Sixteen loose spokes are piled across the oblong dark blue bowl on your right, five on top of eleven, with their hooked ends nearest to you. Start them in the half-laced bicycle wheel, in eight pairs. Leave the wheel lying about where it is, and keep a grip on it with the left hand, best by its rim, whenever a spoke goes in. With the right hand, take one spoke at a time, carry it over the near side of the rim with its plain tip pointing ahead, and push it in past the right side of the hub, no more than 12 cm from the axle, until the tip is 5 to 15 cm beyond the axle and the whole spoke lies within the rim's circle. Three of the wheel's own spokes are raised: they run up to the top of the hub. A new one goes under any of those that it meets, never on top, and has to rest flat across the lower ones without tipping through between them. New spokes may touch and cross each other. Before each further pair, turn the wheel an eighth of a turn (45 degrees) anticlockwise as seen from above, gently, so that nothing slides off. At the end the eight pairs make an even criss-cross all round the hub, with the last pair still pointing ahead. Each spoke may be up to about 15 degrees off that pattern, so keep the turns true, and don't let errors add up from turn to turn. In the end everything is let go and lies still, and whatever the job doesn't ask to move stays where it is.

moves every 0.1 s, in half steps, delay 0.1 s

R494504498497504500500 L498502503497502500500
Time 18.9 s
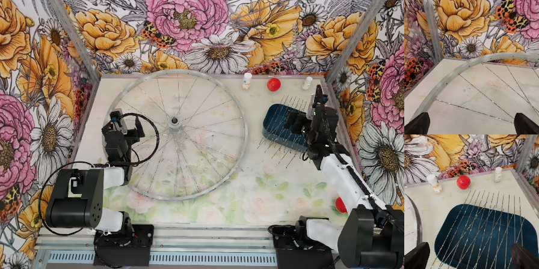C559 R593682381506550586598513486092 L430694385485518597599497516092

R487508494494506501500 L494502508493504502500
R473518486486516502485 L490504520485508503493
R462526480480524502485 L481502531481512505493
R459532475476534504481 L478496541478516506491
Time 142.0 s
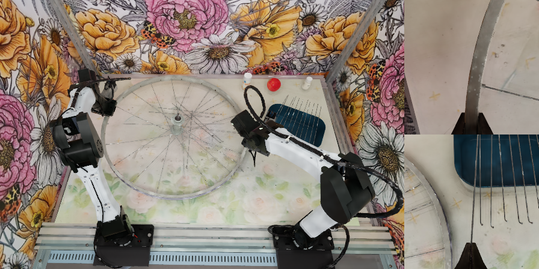C559 R559704365529584545587497451002 L406715408500594535596509475013

R498486499
R500490500
hold
hold
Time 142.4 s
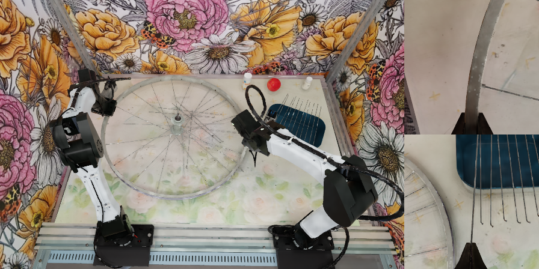C559 R559702365528583548587498451002 L406715408500594535596509475013

hold
hold
hold
hold
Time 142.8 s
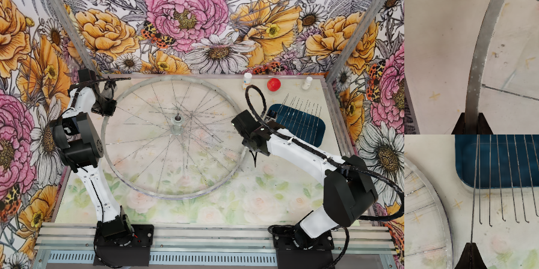C559 R559702364529583547587498451002 L406715408500594535596509475013

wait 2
R485502478497496500500
R469504458496490502500
R455504437496484505500
R452506425495480506500
R455512419491482505500
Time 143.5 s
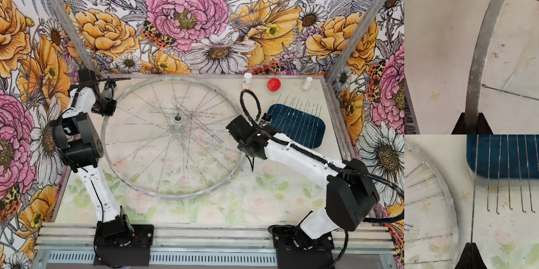C559 R553701359524583550590500457002 L406715408500594535596509475013

R470514438491488505500
R465518437489488504500
R462520432488486506500
R451520420488482506500
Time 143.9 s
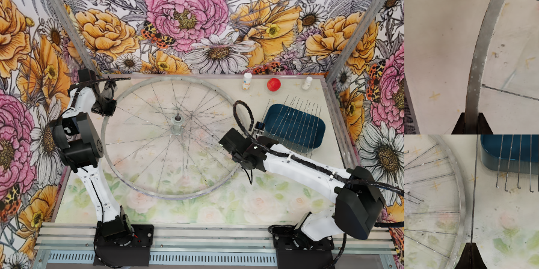C559 R546700350518584551594501465002 L406715408500594535596509475013

R462518435488486506500
R464518436488488506500
R461518433488488506500
R450518425488484506500
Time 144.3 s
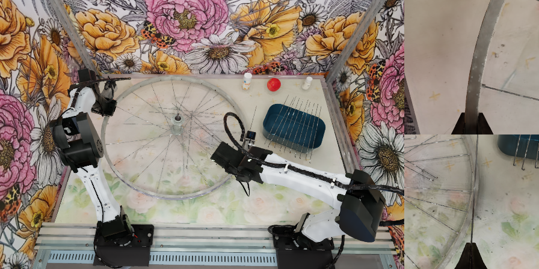C559 R538700341511585551597503474002 L406715408500594535596509475013

R460518438488486506500
R462516442488488506500
R456514440486488504500
R443512430486484504500
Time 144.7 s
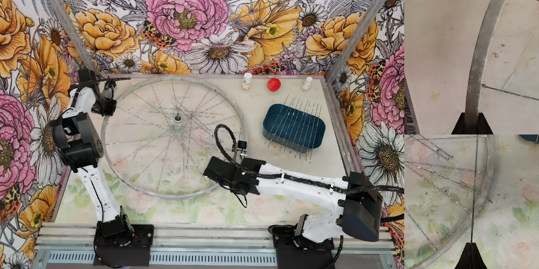C559 R530701332503587550598506483002 L406715408500594535596509475013

R450510443488486503500
R450508448489490501500
R448506446489490501500
R438502436489488501500
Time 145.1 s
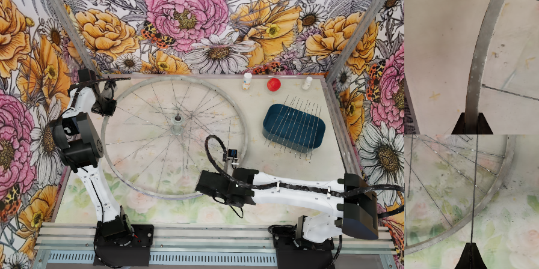C559 R522700324497588548599509492002 L406715408500594535596509475013

R451504446490490500500
R454506449491496498500
R451508449491500495500
R440506440491500495500
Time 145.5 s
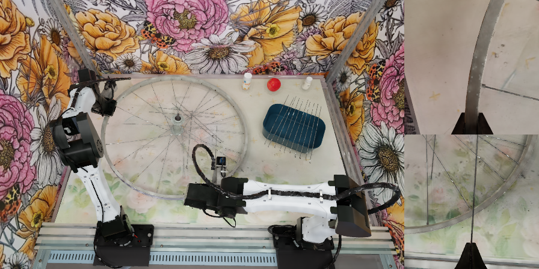C559 R512698316491588547599511497002 L406715408500594535596509475013

R456510453492500497500
R462522455494502495500
R462534455493504492500
R444540448495504491500
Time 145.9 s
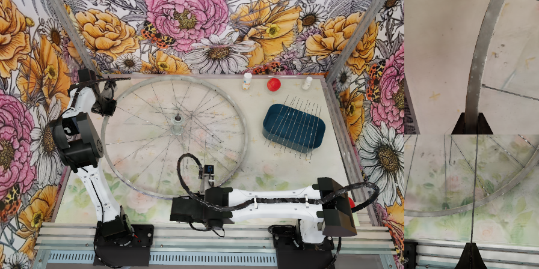C559 R503697308489588545599513499002 L406715408500594535596509475013

R458536457496502492500
R466542466496502492500
R468548472498504493500
R469552491498504493500
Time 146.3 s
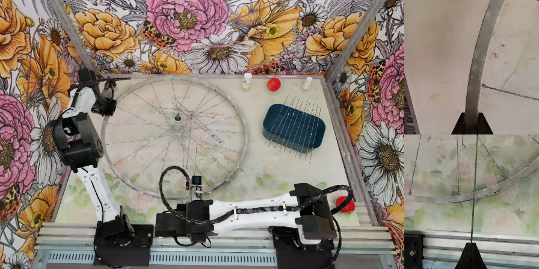C559 R495701302490589544599512499002 L406715408500594535596509475013

R475554509498502493500
R492538542
R497524566
R505522588
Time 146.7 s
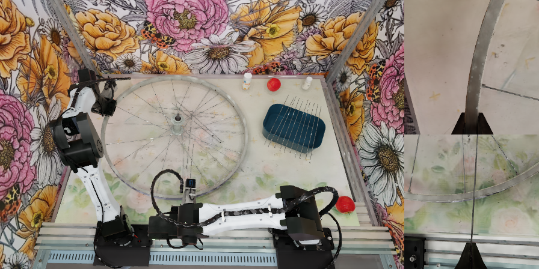C559 R491705303491589545599512497002 L406715408501593535596509475013

R510524591501498493500
R510526587499494492500
R511522564501494493500
R509528566501492493500
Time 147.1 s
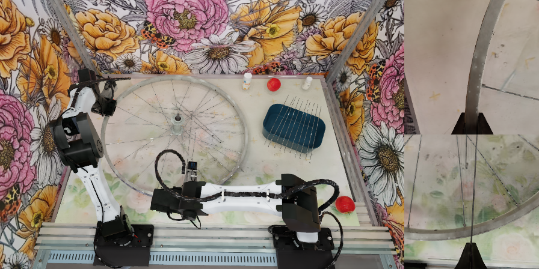C559 R491706318492589545599512494002 L406715408501593535596509475013

R508534570502492491500
R509540583503494492500
R507540572502496494500
R507546566502494491500
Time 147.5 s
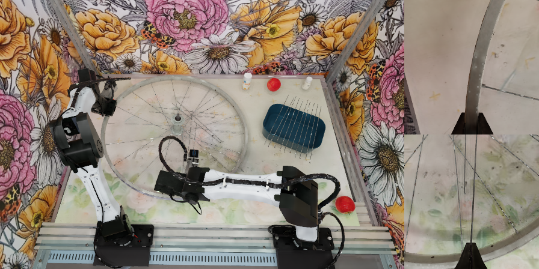C559 R493707329492588547599512495001 L406715408501593535596509475013

R504548557502494491500
R505550552502494491500
R504548547502494491500
R505544532499494492500
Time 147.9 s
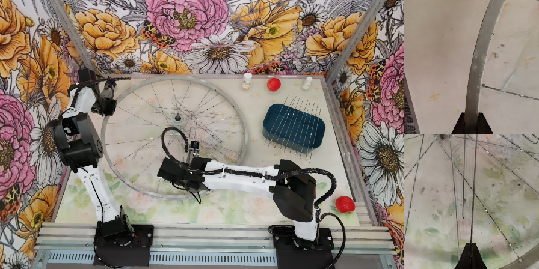C559 R493709337492587548599512495001 L406715408501593535596509475013

R505544527499496492500
R506544522499496492500
R506544522498496493500
R506544522498496493500
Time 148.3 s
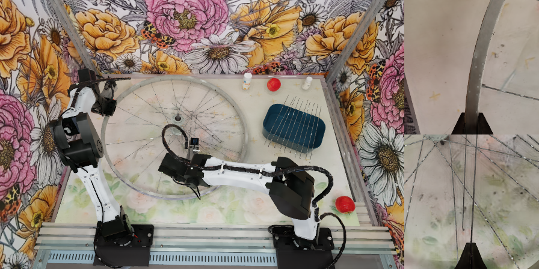C559 R493711341492587549599512496001 L406715408501593535596509475013

R508544522498498493500
R508546519496498492500
R507546513496496492500
R509544512496496492500
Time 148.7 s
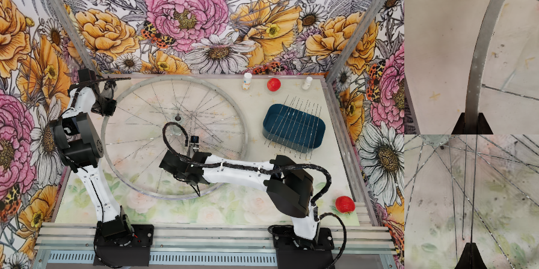C559 R493712344492586550599512496001 L406715408501593536596509475013

R507540508496496492500
R508538506496498492500
R508538503496498492500
R508536503496498492500
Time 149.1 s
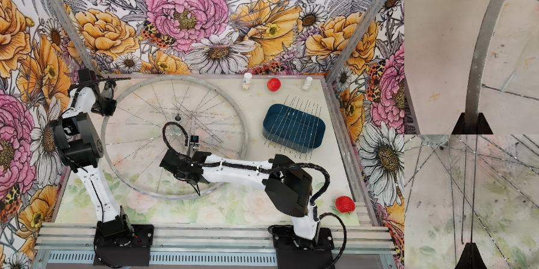C559 R493713345492586550599511497001 L406715408501593536596509475013

R508536503495498493500
R508536503496498492500
R508532503495498493500
R506522499
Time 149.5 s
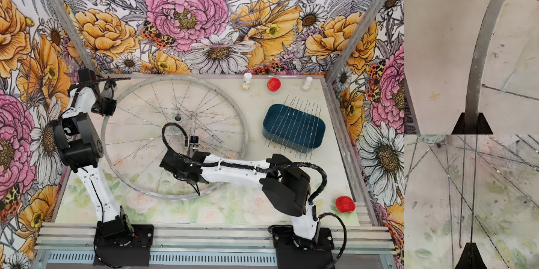C559 R493716345494587550600509497001 L406715408501593536596509475013

R501508498
hold
R498500496
hold
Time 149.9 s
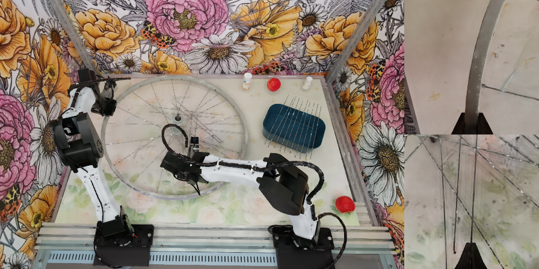C559 R494718345495587549600508497001 L406715408501593536596509475013

hold
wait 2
R500502497
R497506498502500501500
R497510498
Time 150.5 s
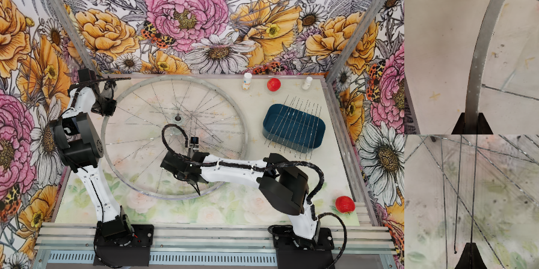C559 R494718345494587549600508497001 L406715408501593536596509475013

R495514496
R495512496501500498514
R497512495501500498508
R498510496501500498508
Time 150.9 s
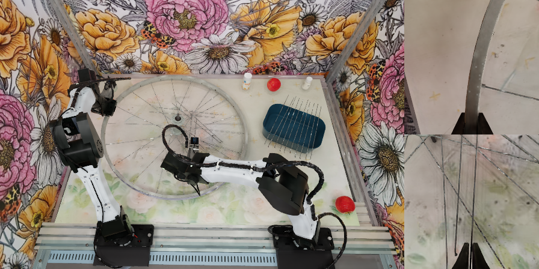C559 R493719346494587549600509497008 L406715408501593536596509475013

R498508499
R498502499
R497496498
R500474500
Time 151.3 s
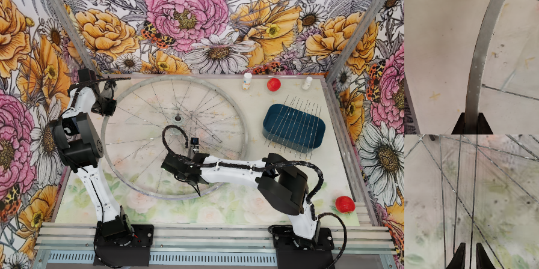C559 R494719346494587549600508497013 L406715408501593536596509475013

R503452502
R520432516501504498500
R531414529503508500500 L500502500
R534416532503508502500
R548426543505510504500 L498504499
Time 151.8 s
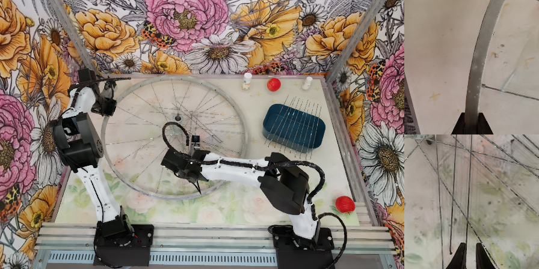C559 R496716347497588548600506495013 L406715408501593536596509475013

R557440550506512502500 L498506496501500498500
R566452555504514501500 L497508495
R553466539504510498500 L497508495
R558470536502510497500 L496510492501498496500
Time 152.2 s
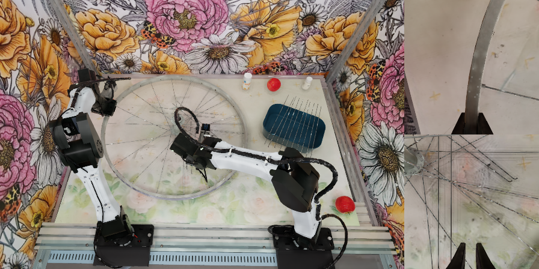C559 R504710355501587549599506488013 L406715408500593536596509475013

R561470535502510497500 L494514488501496496500
R575468544504512498500 L494518485501494493500
R562464538506510499500 L493518487501494493500
R564466535506510499500 L491522485501494493500
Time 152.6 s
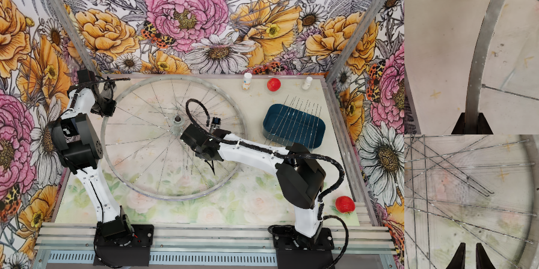C559 R514710362507587548598503481013 L405714408500593537597509476013

R564466532507510498500 L492526484501492493500
R577466535507512498500 L492528481499492492500
R564466532508512499500 L492530484499492492500
R565464531508512499500 L492532481499492492500
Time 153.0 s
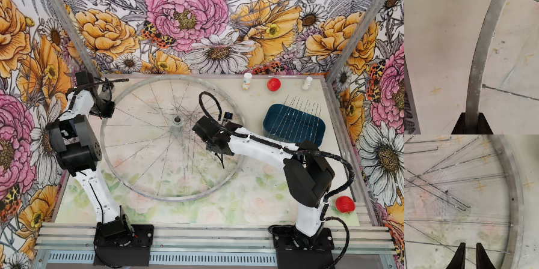C559 R525709366512588547597500474013 L405714406501592538597508478013

R567464528510512497500 L492532478499490492500
R582464529510514497500 L490532474499488492500
R569464526511512499500 L493530479498490493500
R570464524511512499500 L493530477498488493500
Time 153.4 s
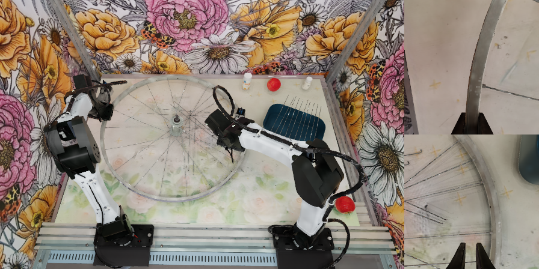C559 R536709370517588545595499467013 L404715403501592539598507481013

R572466521512512497500 L493530477498488493500
R585468521512514494500 L492530471498486493500
R571468520511512496500 L494530475498488493500
R570468517514510496500 L494530472497486495500
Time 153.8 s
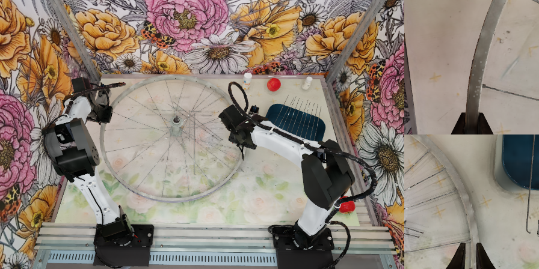C559 R548708372521587544592498461013 L403715400500592539599506485013

R574472515514510496500 L495528468497484495500
R590476515512512494500 L494528462497480495500
R576474517514512496500 L493528467497482495500
R560484517514508496500 L493528457497478495500
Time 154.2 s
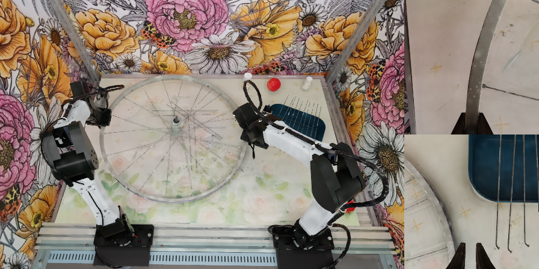C559 R560709373525587543589496455013 L403715396498592540599506490013

R550496514512504497500 L494530447497472495500
R539500512512502497500 L496530433497468495500
R527496514511502499500 L497528429495464496500
R510482516513500500500 L500530429497462495500
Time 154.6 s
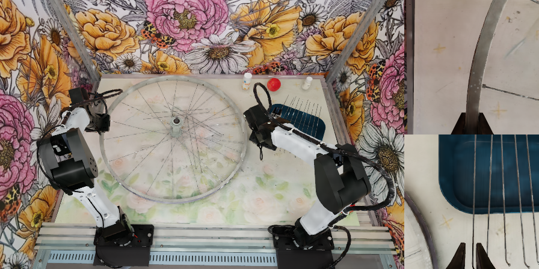C559 R568712373528586542588495452013 L402715388494592540600506500013

R502472517514500501500 L503530431497462495500
R503474512513500500500 L505530432498462496500
R505474509510500500500 L507530437498462496500
R505474509510502500500 L510528439498462496500
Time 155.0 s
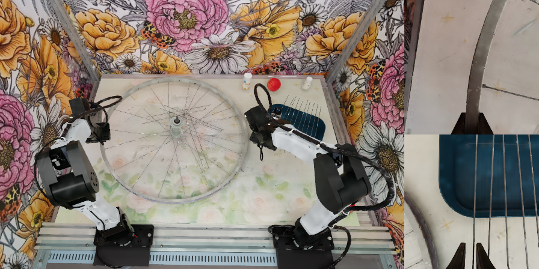C559 R568713374527586544588496453013 L403714376489592538599506515013

R505472509510502500500 L509528441500462497500
R504476508508502499500 L510526445500462497500
R505484507506502499500 L514524447501462498500
R505492504 L515522456500464500500
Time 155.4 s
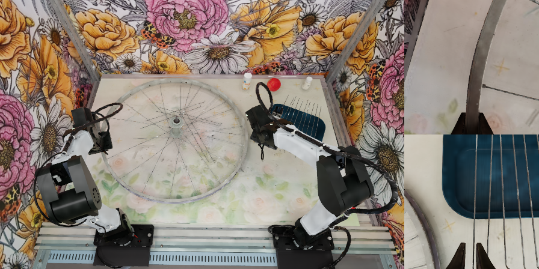C559 R568710374527584546588498453013 L406715365484592535595505530013

R503496502 L515522458500464500500
R500496503 L510524475500470500500
R499496502 L509520479500472500500
R499496502 L506518482499474502500
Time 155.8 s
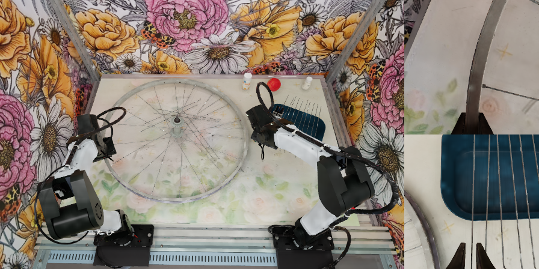C559 R569710375528584547588497452013 L409714358480592533592506540013

R498498503 L506516487499476502500
L504514488499476502500
L501512493498478503500
L499508492499478504500
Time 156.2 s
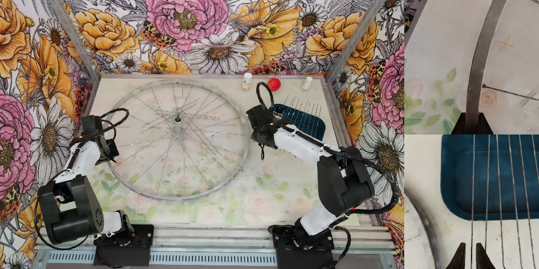C559 R569710375528584547588497452013 L411714355478593529589507544013

L495506496501480506500
L492504497501478506500
L493500499499478507500
L490498503501480508500
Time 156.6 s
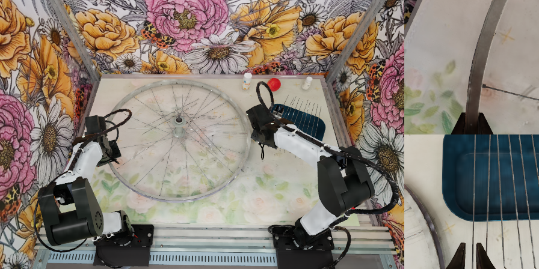C559 R568710375528584547588498452013 L413714353478594526588508546013

L487498507504482508500
L483498512504484508500
L483498515507484508500
L482498516507486508500
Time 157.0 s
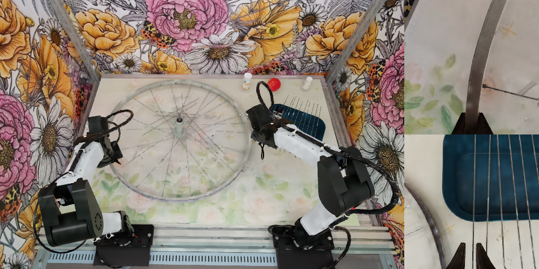C559 R568710375528584547588498452013 L414714351477594524587509548013

L481498518507486508500
L481498518507486508500
L481498518507488508500
L484498518508490506500
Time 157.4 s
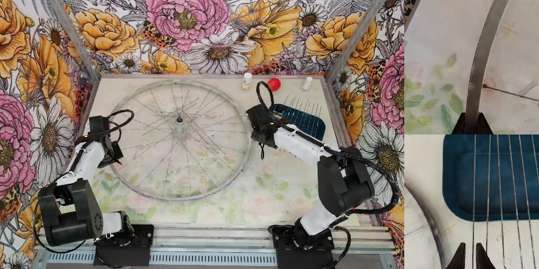C559 R568709375528584547588498452013 L414714351476594523586510550013

L485498516506492505500
L486498514506494505500
L490498510505496504500
L492498507
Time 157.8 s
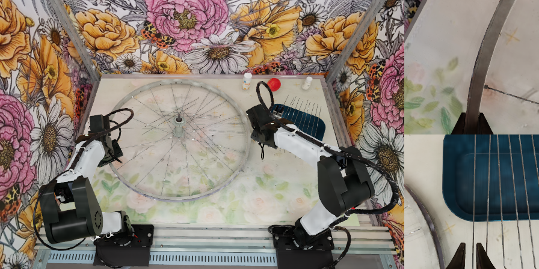C559 R568709375528584547588498452013 L413714352474594524585510552013

L493498505
L495498503
L496500502
hold
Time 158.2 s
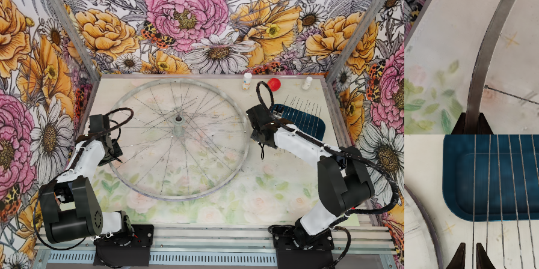C559 R568709375528584547588498452013 L413714353473593525584511552013

hold
hold
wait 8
R501506498500500500506
R502510497500502500506
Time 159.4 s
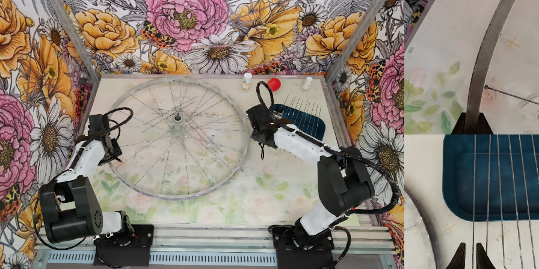C559 R568709375528584547588498452014 L412714354472593525584511553013

R502516497
R502520497
R502524497
R505526494
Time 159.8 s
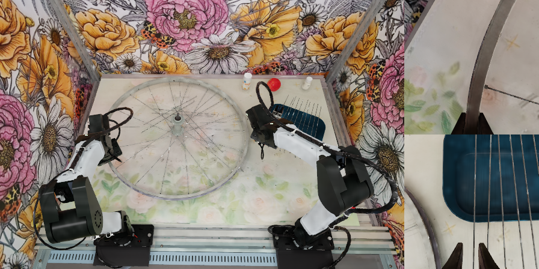C559 R568710375528584547588498452019 L412714354472593525584511553013

R506528492
R506528492
R505526494
R505524494
